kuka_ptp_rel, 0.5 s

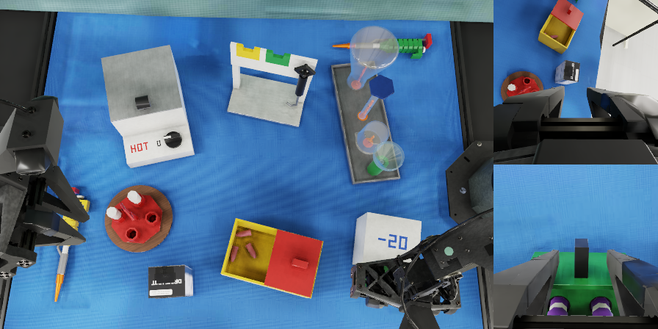R joints 31 -4 45 19 41 -65, -189 -229 65, -26 4 -96, 13 99 0, 35. L joints -22 -38 32 -1 58 -39, -112 199 296, -24 -57 -79, -90 -18 40, 26. Camera -180 4 819, 27 0 -96, 3 -100 1

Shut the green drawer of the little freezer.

R: PTP_REL {A1 -3.13, A2 -1.72, A3 1.94, A4 0.52, A5 0.55, A6 -3.50}
R: GRIP(36.0)
L: GRIP(25.9)
